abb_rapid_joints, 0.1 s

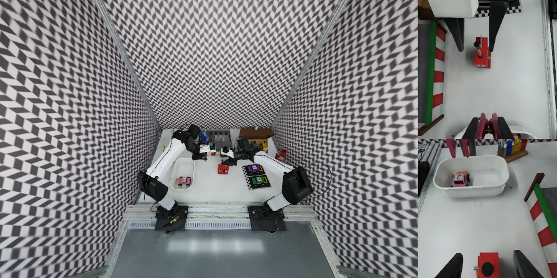R joints 25 91 63 -26 -48 -45, 288 -26 177, 3 84 -54, 100 -4 -1, 49. L joints -27 93 99 -80 28 60, 263 88 256, 0 -53 -85, -100 1 0, 18. Camera -112 59 896, 63 1 -77, 0 -100 -1
T_ROB_R: MoveAbsJ [25.3,90.5,63.4,-25.9,-47.9,-45.2], vmax, fine, tool0;
T_ROB_R: g_MoveTo 48.8;
T_ROB_L: MoveAbsJ [-26.9,92.7,98.9,-80.0,27.7,59.6], vmax, fine, tool0;
T_ROB_L: g_MoveTo 18.3;

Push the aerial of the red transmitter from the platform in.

T_ROB_R: MoveAbsJ [25.3,90.5,63.4,-25.8,-47.8,-45.1], vmax, fine, tool0;
T_ROB_R: g_MoveTo 45.1;
T_ROB_L: g_MoveTo 12.6;
